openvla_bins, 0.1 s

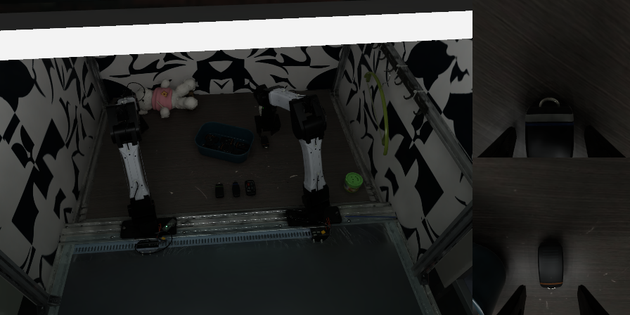R 128 -104 1518, -1 54 84, 99 -11 8, 50. L -459 -104 1582, -19 44 88, 79 -46 40, 67. Camera 1138, 0 -66 -75

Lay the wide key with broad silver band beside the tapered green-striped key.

127 128 131 129 127 127 137 128 128 128 128 128 128 67
